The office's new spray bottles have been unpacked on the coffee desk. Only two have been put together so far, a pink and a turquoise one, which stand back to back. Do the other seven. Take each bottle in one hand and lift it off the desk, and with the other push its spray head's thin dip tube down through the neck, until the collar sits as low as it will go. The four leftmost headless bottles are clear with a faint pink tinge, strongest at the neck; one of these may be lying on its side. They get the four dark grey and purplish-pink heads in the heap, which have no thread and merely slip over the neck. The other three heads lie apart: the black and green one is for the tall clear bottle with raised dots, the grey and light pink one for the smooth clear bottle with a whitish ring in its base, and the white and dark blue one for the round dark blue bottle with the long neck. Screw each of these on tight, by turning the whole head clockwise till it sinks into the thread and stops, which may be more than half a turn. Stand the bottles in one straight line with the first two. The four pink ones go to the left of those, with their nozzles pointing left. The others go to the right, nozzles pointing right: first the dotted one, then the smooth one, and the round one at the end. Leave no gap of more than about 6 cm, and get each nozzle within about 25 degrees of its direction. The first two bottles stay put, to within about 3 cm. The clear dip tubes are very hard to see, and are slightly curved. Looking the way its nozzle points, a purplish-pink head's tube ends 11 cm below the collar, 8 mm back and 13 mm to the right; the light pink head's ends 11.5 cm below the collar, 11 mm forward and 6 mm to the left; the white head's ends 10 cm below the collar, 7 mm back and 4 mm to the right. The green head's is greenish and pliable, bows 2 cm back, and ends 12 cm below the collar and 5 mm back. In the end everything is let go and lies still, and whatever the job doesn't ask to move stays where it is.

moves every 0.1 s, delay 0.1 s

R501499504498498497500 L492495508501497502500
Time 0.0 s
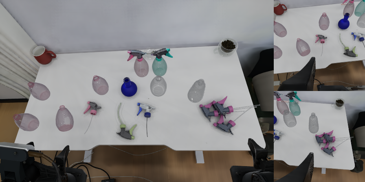C561 R578625275497565576600498506100 L426624276507566575599503489100

R502498508497497493500 L485490516502493504500
R503497512495495490500 L478484525503490507500
R504495516495493488500 L474479531505489508500
R505494518495493487500 L472476534506488509500
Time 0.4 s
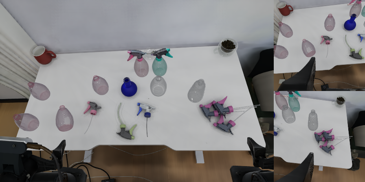C561 R578625276498569572599493509100 L422622280499566575600508494100

R505495514497494490500 L478481527505491507500
R504496515497494490500 L479481527505492507500
R505497516497494489500 L478480530505493507500
R505497518496492488500 L475478535506492508500
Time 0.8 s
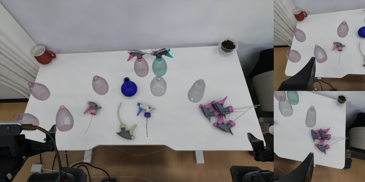C561 R579624281501573568597484517100 L415617289486563577598517505100

R504497515497494490500 L480480529506493507500
R504498516496493490500 L482481531506495508500
R504499519495492489500 L482482535505496508500
R505500521495491488500 L480481540505496510500
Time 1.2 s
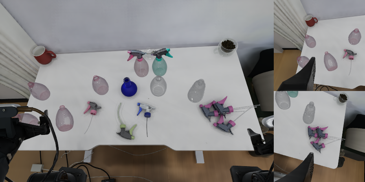C561 R580625285504577564594475525100 L408612298475558578596525512100

R504499516497493491500 L485484530505497507500
R504500516497493491500 L487486531505499507500
R502501518495492491500 L489488537505501507500
R502503521494491490500 L487488543505502508500
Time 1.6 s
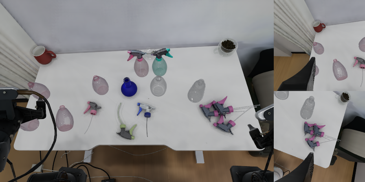C561 R582625290507580559588467534100 L403609309468553579593534515100

R503501517496492492500 L490489534504502507500
R503503517496491491460 L493493535504504506500
R503505518495491491460 L495497539503505505500
R503507521494490491462 L495500545503506505500
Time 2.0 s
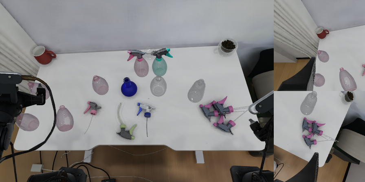C561 R583627295509584554581462544076 L401608320466549581590541513100

R503504517496492492481 L497498534503505504500
R503505517496491492493 L500503534503507503500
R504507518496491491500 L501509537502509502500
R504510521494490490500 L503511542502510502500
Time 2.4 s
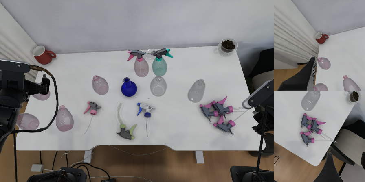C561 R583630299511586549574460554048 L400610332470547583589545507100

R504507517496492492500 L503507532502508502500
R503508517496491493500 L503512531501508501500
R503510518495490493500 L503514533502509501500
R503513520494488492500 L503519538502511500500
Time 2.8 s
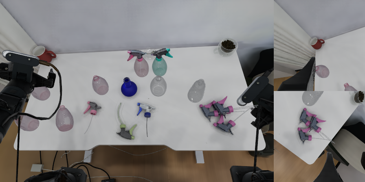C561 R584633304513588545565458563048 L401616342477548585588547497100

R504510516496491493500 L503514529502509501500
R504511516496491493500 L503516527502509500500
R505514517494490493500 L504520529502509500500
R505517519493489492500 L504525532502510498500
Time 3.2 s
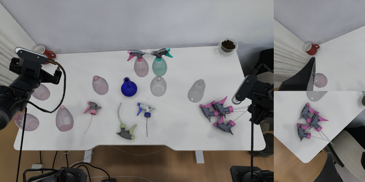C561 R585638309515591539555460573048 L403624352486549586588547487100

R504512515495491494500 L503517524502508499500
R504514514496491494500 L505519521503508496500
R504517515495490494500 L509524521502510495500
R505521517493488493500 L511531522502511494500
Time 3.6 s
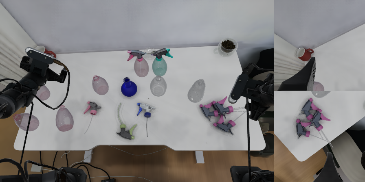C561 R586643313516593534545462581048 L404633359496549587587545478100

R505515514495491494500 L509522517501508495500
R504517513495490495500 L511522513501509493500
R504520513494489495500 L513526512501510492500
R505525514493487494500 L516533512500512489500
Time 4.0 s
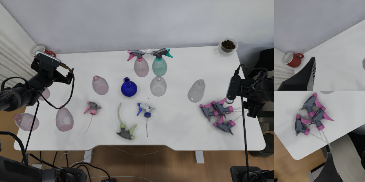C561 R587649317518594529534466588048 L408643364508550586586539468100

R504518511495491495500 L513524509500508492500
R504521511495490495500 L514523506500508490500
R504525512494488496500 L516526504500509489500
R504530512493486495500 L519532503500510487500
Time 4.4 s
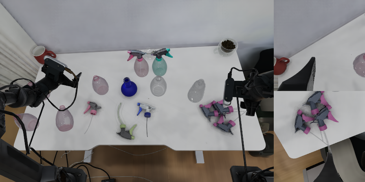C561 R588657320519595524522472593048 L413654365522551583586531458100

R504534511492485496500 L521534500499511486500
R504537510492485496500 L521533498499510485500
R504537509492486496500 L520530497500510485500
R504524507495490497500 L514518498500506489500
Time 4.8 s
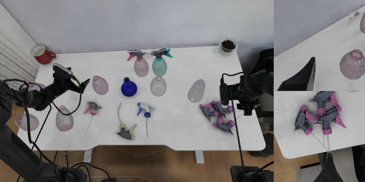C561 R588668323519597518507481598048 L420667364539549578583517447100

R504521505496492498500 L512514499501504491500
R503521503497493499500 L510513499501503492500
R503522503497494499500 L510514499501504492500
R503519502497494499500 L509512499500504494500
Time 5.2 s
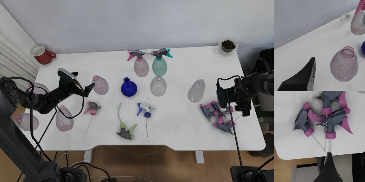C561 R589676324519597515498485599048 L424673363548546575582508443100

R503516502497495499500 L507509500501503495500
R503513502498496499500 L506507500501502495500
R502512502498496499500 L505506500501501495500
R502511502498497500500 L505505500501502496500
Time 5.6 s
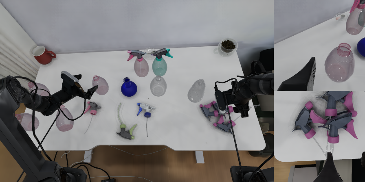C561 R589680324519597513493488599048 L427677362552544573580503440100

R502510501498497500500 L505504501501502497500
R503510501 L505505501501502497500
R502508500 L504503501
R502506500 L503501501
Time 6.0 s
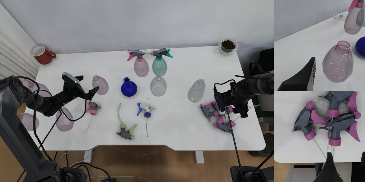C561 R589683325518598512491490599048 L428680362554543572579501439100

R502503500 L502499501
R502503500 L501498502
R502502500 L501498501
R502502500 L502498501
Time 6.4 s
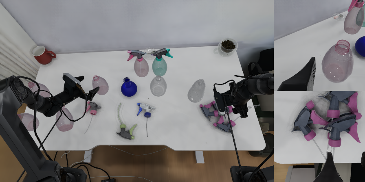C561 R589684325518598512490490599048 L428680362555543572579501439100

R502502500 L502498501
hold
hold
hold
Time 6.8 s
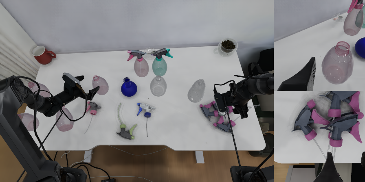C561 R589684325518598511490490599048 L428680362555542572579501439100

hold
R501507501 L502508503
R502514501500499501500 L505515506
R503525503 L509526511
R504532505 L512533516
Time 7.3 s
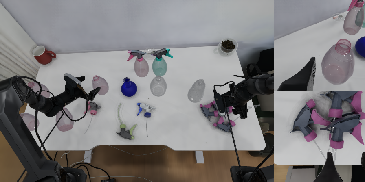C561 R590687325518598511490491599048 L429683363556542571579500438100

R503526504 L509526514
R503523504 L508524514
R503522505 L508524515
R503518504 L506520513
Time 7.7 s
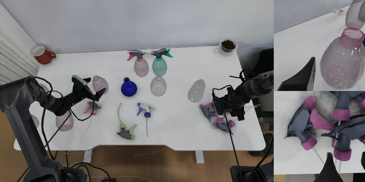C561 R591697326518598511489491599048 L433693367556542571578500438100

R502513503 L505515509
R501507502 L502507506
R500503501 L500502504
R500501500501500501460 L499500503501498500460
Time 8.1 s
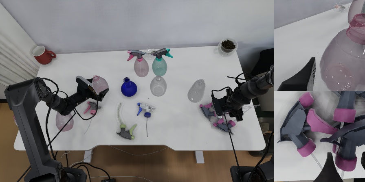C561 R592701327518598512489490599048 L435698369556542571579500438100

R500500499501500501460 L499500503501498500460
R500500499500500500468 L499499502501499500460
R500500497500500500472 L500499502500499500460
R500500497499500500472 L500499502500499500460
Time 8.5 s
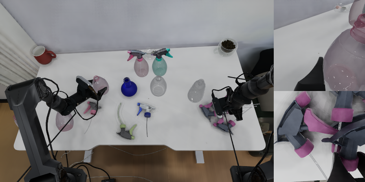C561 R592701328517598513489489599029 L434698369556542572579500439076

R499500497499500500472 L500500501500499500460
R500492497 L499491501
R499484498 L500483500
R496466500500501501490 L502467498
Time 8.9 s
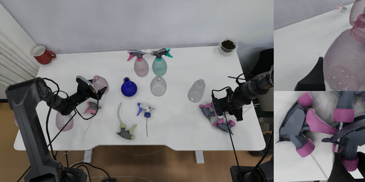C561 R592700327516598513488489599029 L434697370555541573580500439076

R494450502500501502490 L505456496499501499490
R482441504498502507490 L512452493497503498490
R471438506496503512490 L518453490496504497490
R459439511496503517490 L527458485495506496490
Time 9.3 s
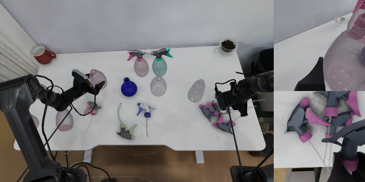C561 R590685328514598511491490599029 L436682370556540573579500439076

R451441514496503519490 L531462482495507496490
R453450513496503518490 L531470482494507496490
R457458511496503517490 L528477484495506496490
R461463509497502515490 L526482485495505496490
